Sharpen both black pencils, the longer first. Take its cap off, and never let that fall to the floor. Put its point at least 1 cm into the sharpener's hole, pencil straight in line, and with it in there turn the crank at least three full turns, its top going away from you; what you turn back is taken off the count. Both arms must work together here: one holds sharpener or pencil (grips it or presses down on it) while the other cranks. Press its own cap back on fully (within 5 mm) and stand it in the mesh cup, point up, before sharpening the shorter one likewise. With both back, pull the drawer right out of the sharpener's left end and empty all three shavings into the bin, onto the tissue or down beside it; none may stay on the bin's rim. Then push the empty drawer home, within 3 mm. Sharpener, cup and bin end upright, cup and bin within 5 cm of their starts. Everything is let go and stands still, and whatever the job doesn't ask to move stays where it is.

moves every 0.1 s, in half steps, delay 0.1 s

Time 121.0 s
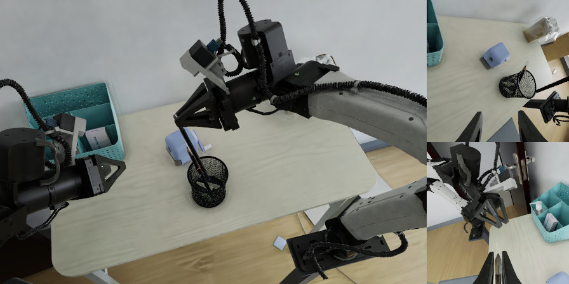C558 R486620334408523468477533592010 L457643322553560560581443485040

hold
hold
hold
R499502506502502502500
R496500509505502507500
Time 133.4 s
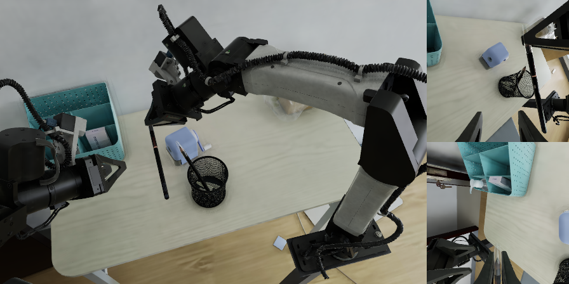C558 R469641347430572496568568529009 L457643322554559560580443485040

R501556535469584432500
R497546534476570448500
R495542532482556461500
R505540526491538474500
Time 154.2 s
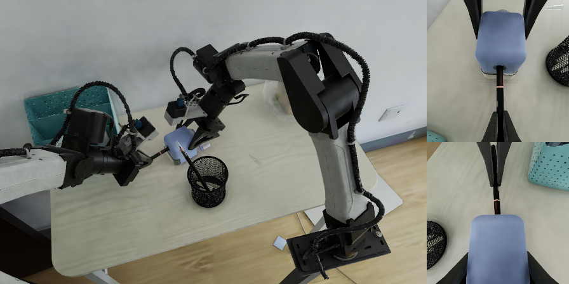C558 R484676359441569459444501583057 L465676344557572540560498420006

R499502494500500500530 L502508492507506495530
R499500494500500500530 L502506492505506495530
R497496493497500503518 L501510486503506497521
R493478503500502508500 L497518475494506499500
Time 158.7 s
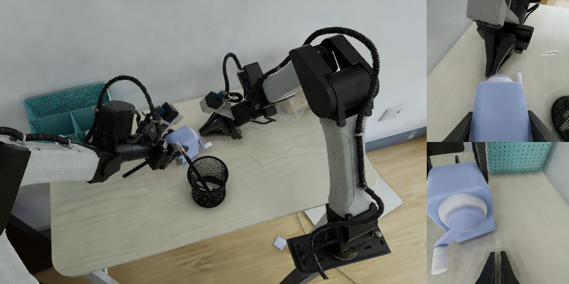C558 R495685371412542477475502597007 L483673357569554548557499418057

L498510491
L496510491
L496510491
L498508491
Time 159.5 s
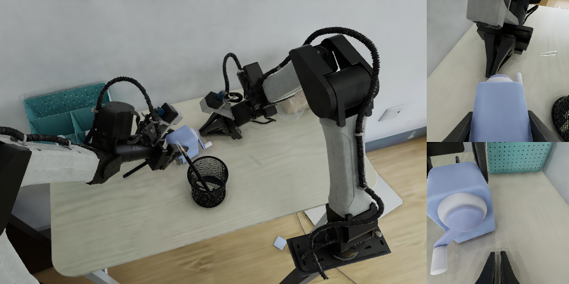C558 R495685371412542477475502597007 L483673356569553548557500418057

R488500489508500502500 L497508493
R483498474504496501500 L497508493
R489494473502496498500 L497508493
R496492472 L497508493
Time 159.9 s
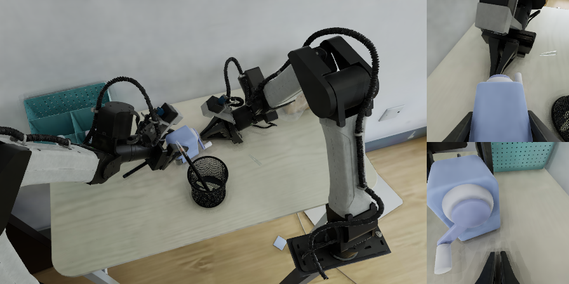C558 R495687369412541477476503597007 L483673356570553548557500418057

R509492465499500494500 L497508493
R519492459498502491500 L497508493
R526486452498504491500 L497508493
R530480455500504492500 L497508495
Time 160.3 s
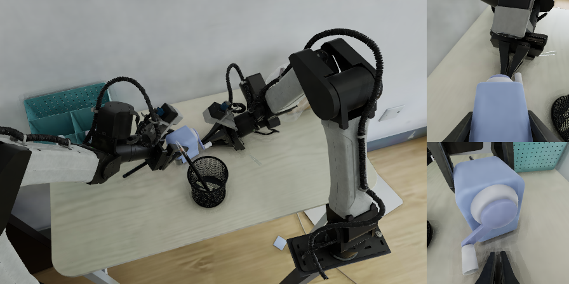C558 R497687362412540474474506596007 L483673356570553548557500418057

R525458469509504496500 L497506495
R515436485518504500500 L498506498
R504416501527502506500 L498506498
R498410512531502509500 L498506498
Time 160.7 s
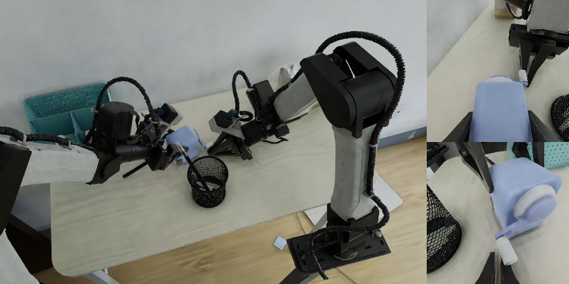C558 R500683355413541475475507597007 L483673356570553548556500417057

R497410516530502511500 L498506498
R498414512529502510500 L498506498
R487420524529502508500 L498506498
R478426536527500508500 L498506498
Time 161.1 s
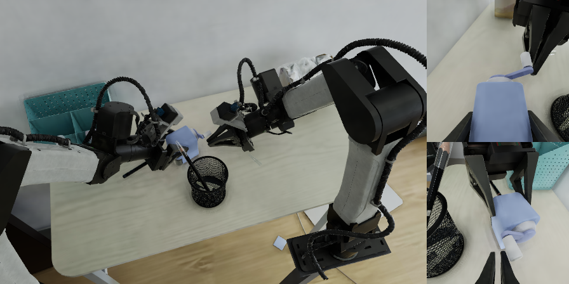C558 R500671356410539480475492597007 L483673356570553548556499417057

R466446552523500507500 L498504498
R459454567521500507500 L498504498
R454464572519498506500 L498504498
R453480568516498503500 L498504498
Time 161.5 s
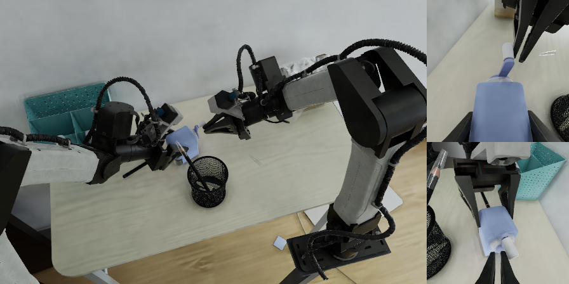C558 R497667362409538482476486596007 L483673356570553548556499417057

R452492563512498502500 L498504498
R452500561510498502500 L498504498
R461520549504498499500 L497504497
R470534537501498496500 L496504499
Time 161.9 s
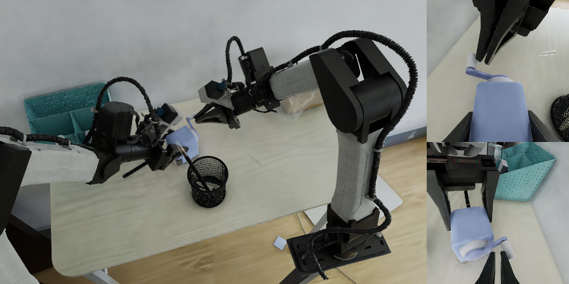C558 R491669371409537481474485595007 L483673356570553548556499417057

R478540526497500495500 L498504500
R484542519497500493500 L498504498
R487544514495500493500 L498504498
R487546512495500493500 L498504498
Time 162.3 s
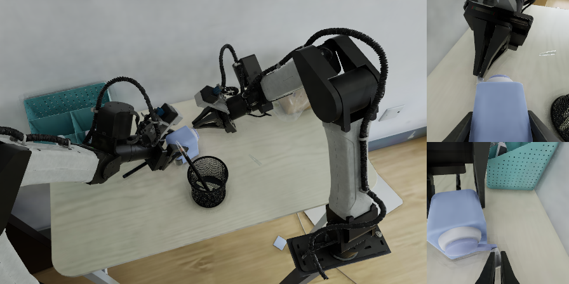C558 R490679372411539478473493596007 L483673356570553548557499418057

R498540500495502493500 L498504498
R509530486496502491500 L498504498
R518510471495502493500 L498504498
R527504461495504493500 L498504498
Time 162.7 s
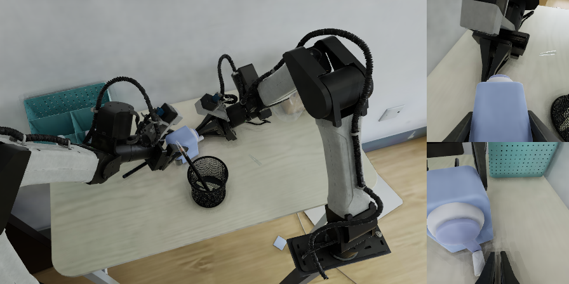C558 R491686370412540475473501596007 L482673356570553548557499418057

R532492458497504493500 L498504500
R537492453496504491500 L498504500
R536484457500506490500 L498504500
R537476459502506492500
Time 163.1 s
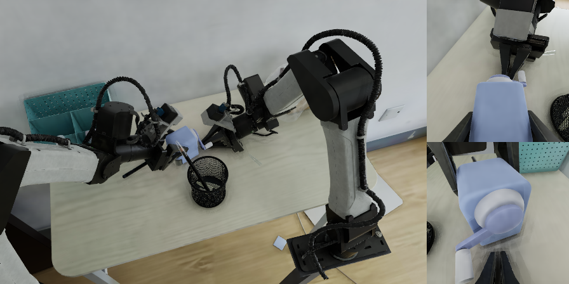C558 R496687361412540473473506596007 L483673356570553547557499417057

R528454473511506496500
R516430493520504502500
R504414509529504506500
R499410514531502509500
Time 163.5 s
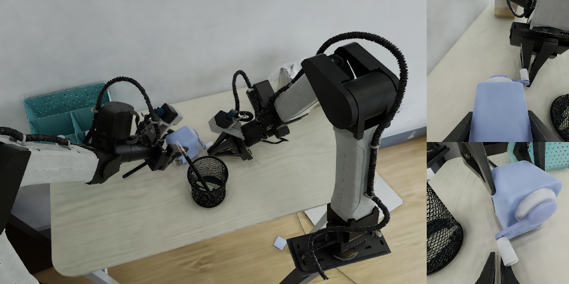C558 R500683355412541475475506597007 L483673356570554547556499417057

R497412516531502509500
R497414516531502509500
R489424524527502508500
R480434535525500507500
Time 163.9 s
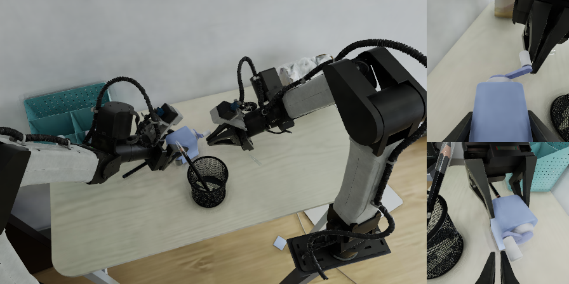C558 R500671356410539480475492597007 L483673356570554547556499417057

R477454540520500504500
R474458548520500504500
R480466539516500503500
R486480526512500501500
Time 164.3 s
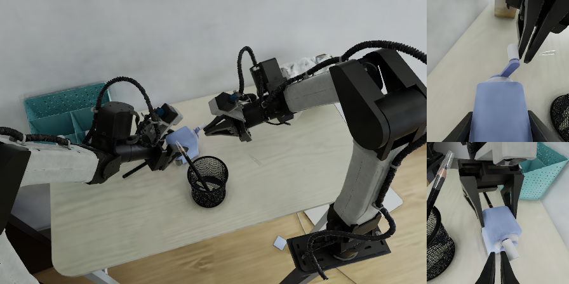C558 R498666360409538482476486596007 L483673356570554547556499417057

R490486518508502500500
R490484516508502500500
R490484516510500500500
R490484516510502500500
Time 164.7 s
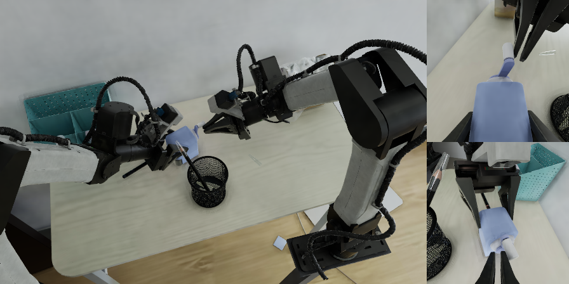C558 R498666361409538482476486596007 L483673356570554547556499417057

R491486514508500500500
R494490511506500499500
R494492507
R498496502
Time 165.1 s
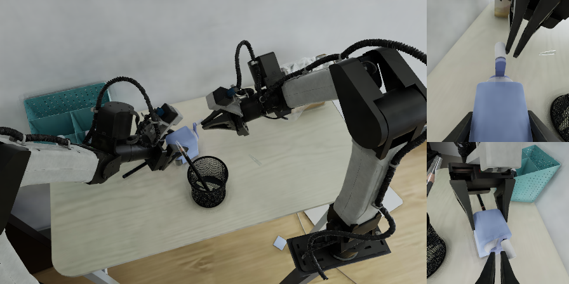C558 R496664363409538484476483596007 L483673356570554547556499417057

hold
hold
hold
hold
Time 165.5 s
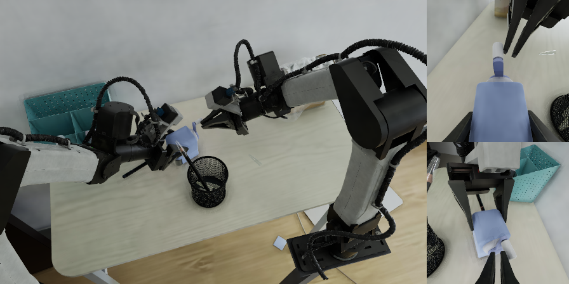C558 R496665363409539484476483596007 L483673356570554547556499417057

hold
R495498503502500502500
R489496506503500503500
R479496520505498503500
R472496535505498503500
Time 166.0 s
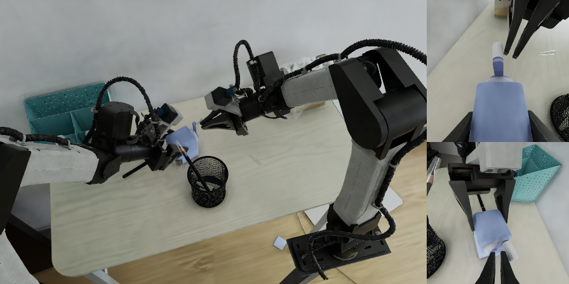C558 R496665363409539483475483595007 L483673356570554547556499417057

R466502552507500504500
R464512554503500503500
R470534545498500500500
R473548539494500499500
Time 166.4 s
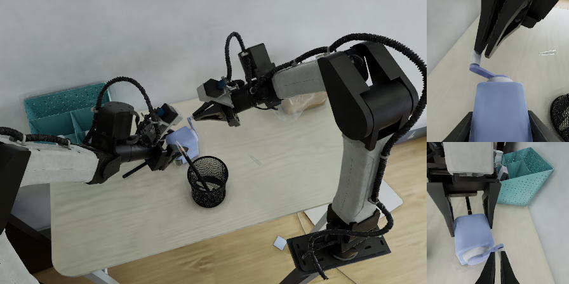C558 R491664370409538483474480594007 L483673356570554547556499417057

R484562525491500496500
R493566513487502495500
R496566507487502495500
R496566507487502495500
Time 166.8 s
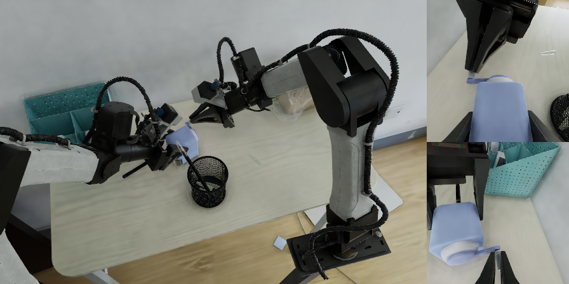C558 R489674372410540480473487595007 L483673356570554547556499417057

R500566502487502495500
R505566495487502493500
R517546477487502493500
R528532463487504495500
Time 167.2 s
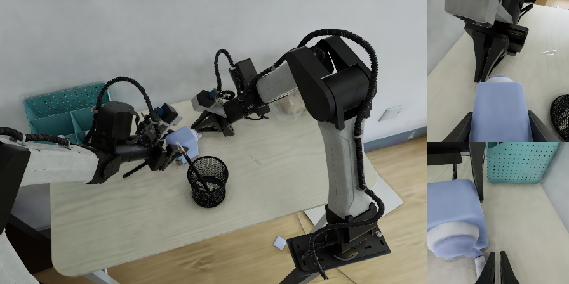C558 R489683372412542477473495596007 L482673356570554547556499417057

R537522449487504495500
R543514444487504495500
R539492451492504498500
R544492448493506496500
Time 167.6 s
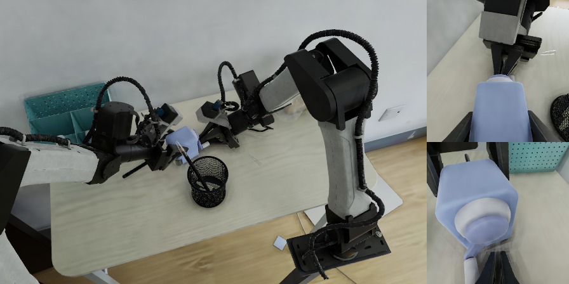C558 R493687364413543474473503596007 L483673356570554547556499417057

R543480450497506497500
R541468451498506500500
R527450467507504506500
R516434483514504509500
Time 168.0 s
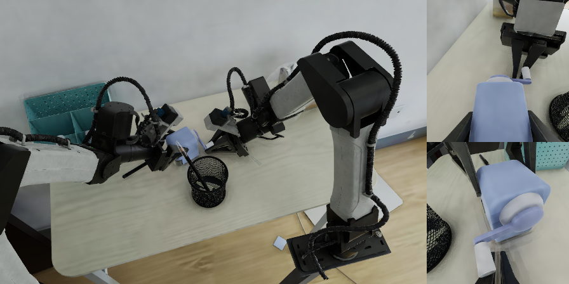C558 R498684357413544476475504597007 L483673356570554547556499417057

R512430492516502510500
R512432492516502510500
R507436495516502510500
R507438497516502512500
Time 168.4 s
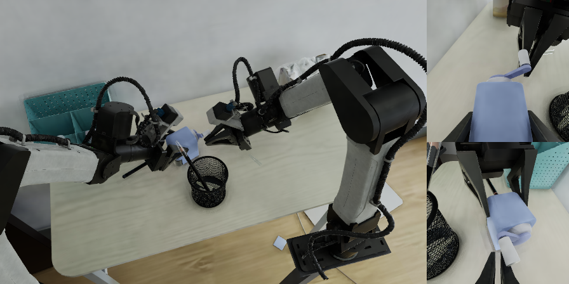C558 R498673357411542481475492597007 L483673356570554547556499417057

R496450511514500509500
R485460523510500508500
R476474538509498508500
R468480553507498506500
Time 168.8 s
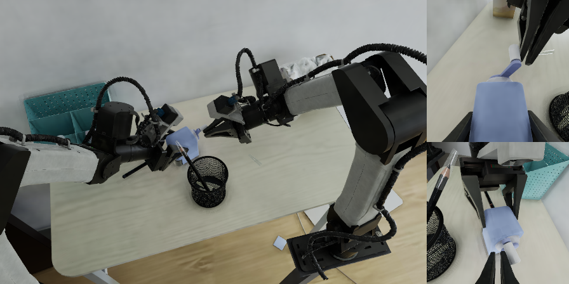C558 R497666359410540484476483596007 L483673356570554547556499417057

R466496554503498505500
R466508546502498502500
R467522540498496502500
R467530542
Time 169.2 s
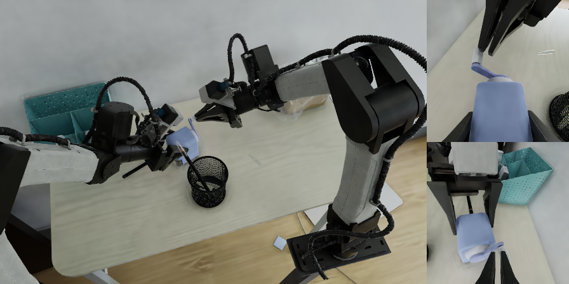C558 R492664368409538485475478594007 L483673356570554547556499417057

R477548532490498498500
R486562517485498495500
R495568505483500494500
R498568500483500494500
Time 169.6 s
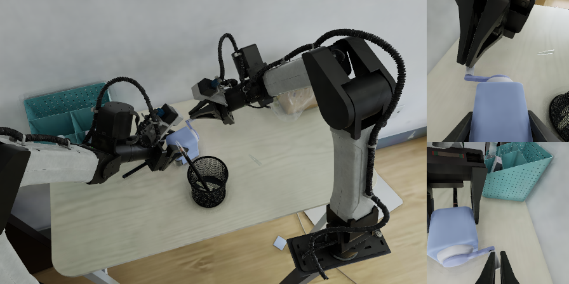C558 R488671374410539483474482595007 L483673356570554547556499417057

R501570494481500494500
R501570494483500494500
R510560484483500494500
R518548471483502494500
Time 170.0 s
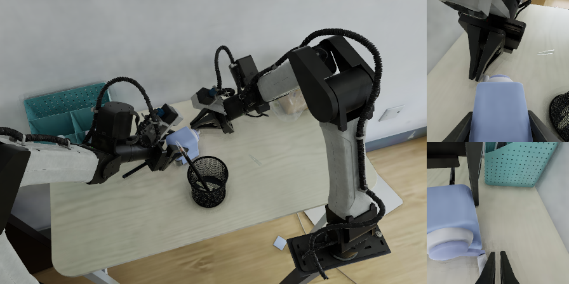C558 R489682372412542479473493596007 L483673356570554547556499417057

R527530461485502495500
R538526447483502494500
R535516452485504495500
R528500463490504498500
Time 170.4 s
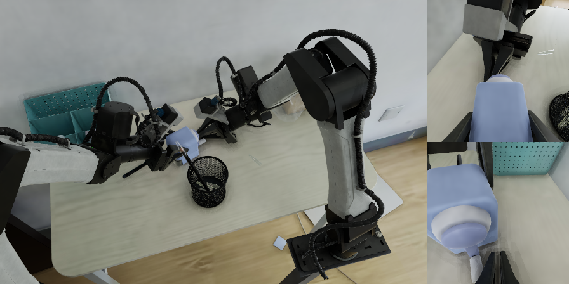C558 R492687367413543476473500596007 L483673356570554547556499417057

R519492477
R513492486
R509492494
R509492494
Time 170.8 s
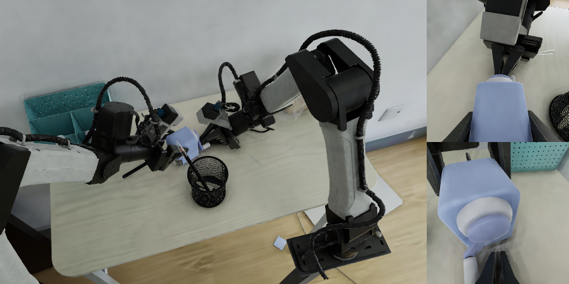C558 R493687364413543475473502596007 L483673356570554547556499417057

R509492494
R509492494
R509492498
R505492503
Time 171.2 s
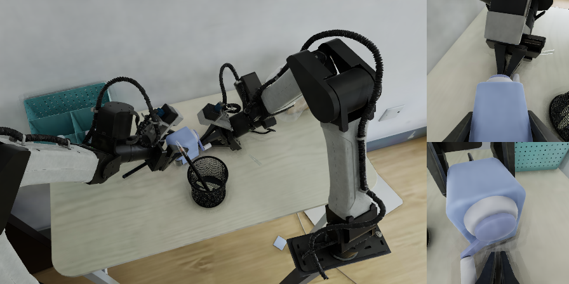C558 R494687363414543475474504596007 L483673356570554547556499417057

R501494504
R499496504
hold
hold
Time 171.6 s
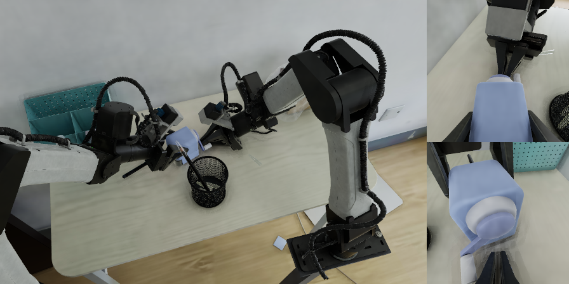C558 R494686363413543476475504597007 L483673356570554547556499417057

hold
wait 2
R507498495
R512498490500504500500
R521500476496504499500
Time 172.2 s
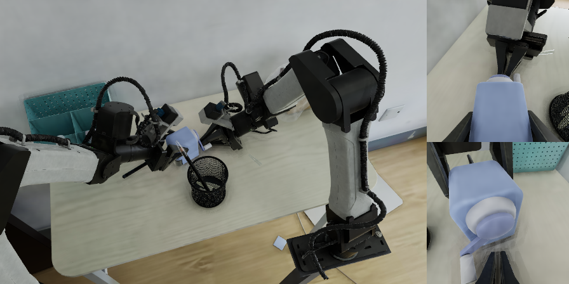C558 R495686363413543476475503597007 L483673356570554547556499417057

R526500467493504496500
R527488461495502497500
R526480454497500497500
R517462467503500503500
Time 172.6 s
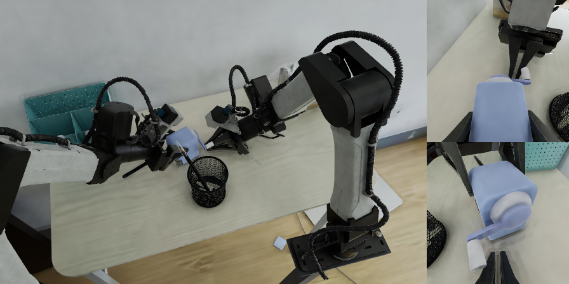C558 R499684359412543478478504597007 L483673356570554547556499417057

R510450484511500504500
R506446493513500507500
R503448495513500507500
R501450496513498507500
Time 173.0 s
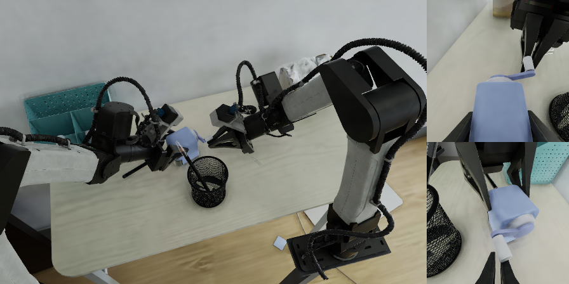C558 R500674357410541483478493597007 L483673356570554547556499417057

R498448498513498507500
R487454512513498507500
R479462524511496506500
R469480538507496504500
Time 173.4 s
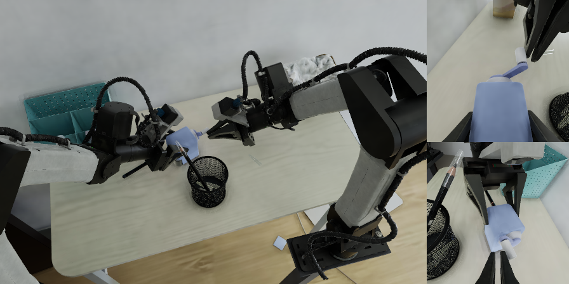C558 R500666357409539486479485596007 L483673356570554547556499417057

R460486553505496503500
R458500554502496500500
R459514550498494500500
R457524546496494499500
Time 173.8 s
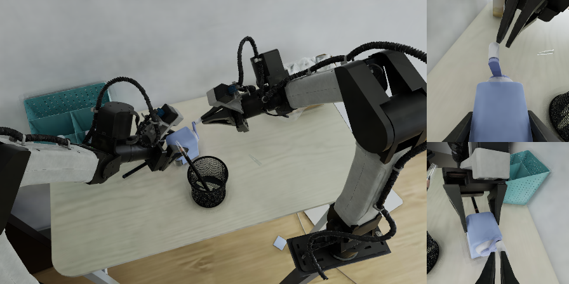C558 R495662367408537488479477595007 L483673356570554547556499417057

R455530548496494499500
R462550535491494496500
R468564526487494493500
R479574514483496492500
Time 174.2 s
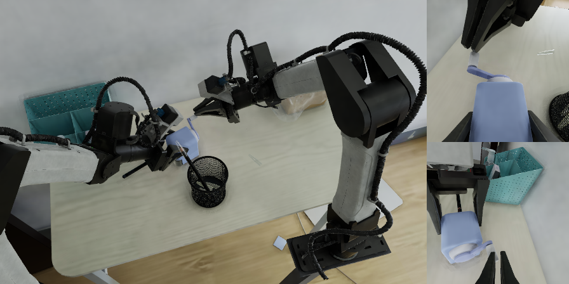C558 R491665373408537487478478595007 L483673356570554547556499417057

R485578505481496492500
R486580499480496490500
R485578501481496492500
R491576494482496490500
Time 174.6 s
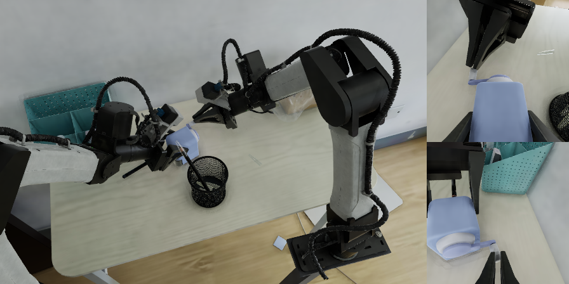C558 R490675374409539484477486596007 L483673356570554547556499417057

R497578483480498490500
R509562467480498490500
R520550453480498490500
R529544441480500490500
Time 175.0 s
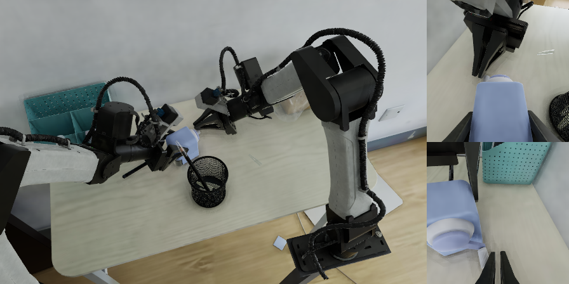C558 R491681373411541482477493597007 L483673356570554547556499417057

R532532437480500490500
R528514445485500493500
R524498454491500496500
R522498462493500496500
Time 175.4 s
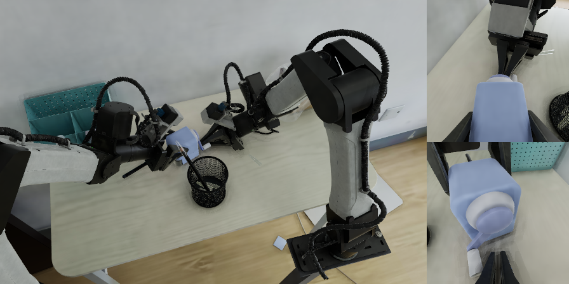C558 R496686363412543478477503597007 L483673356570554547556499417057

R520504465491500496500
R512510474491500496500
R507512477491498496500
R503508486495498497500
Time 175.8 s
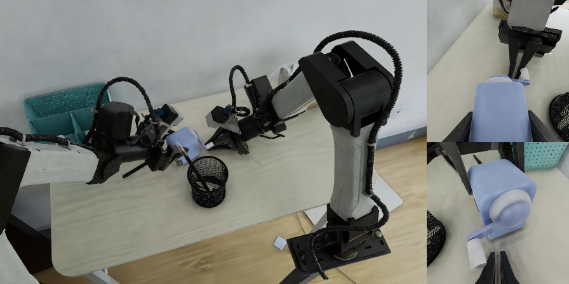C558 R499685360413543478478504597007 L483673356570554547555499417057

R500504490
R500504490
R500504490
R500504492
R501504494
R501504494
R501502496
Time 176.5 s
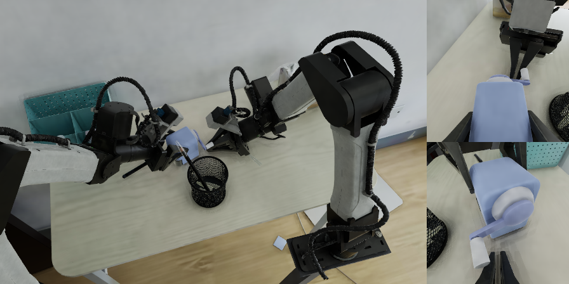C558 R499685359413544478478506597007 L483673356570554547555499417057

hold
hold
hold
hold
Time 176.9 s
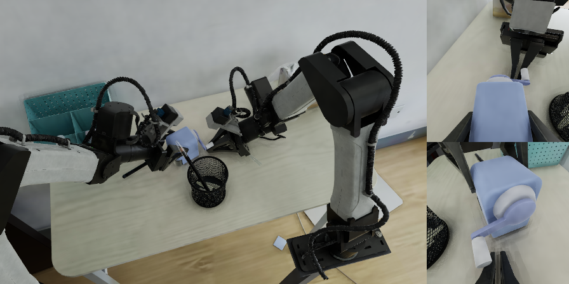C558 R499686359413544477478506597007 L483673356570554547555499417057

R508502500498500500500
R516502499494498499500 L500502500
R526496503493496494500
R533486509494494491500
R526460522499488484500 L498500502
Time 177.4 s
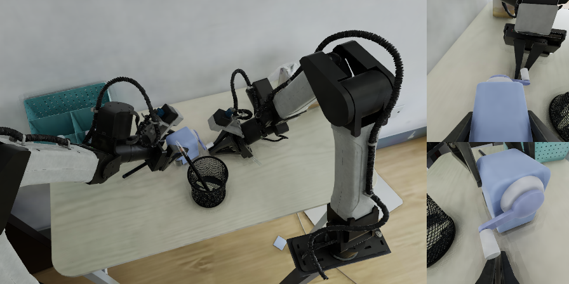C558 R502686358414545475477510597007 L483673356570554547555499417057

R518442520505480477500
R505428515510474471515 L498500502500500500514
R498424508511470468515
R487438493509466467536 L502496502500500498518
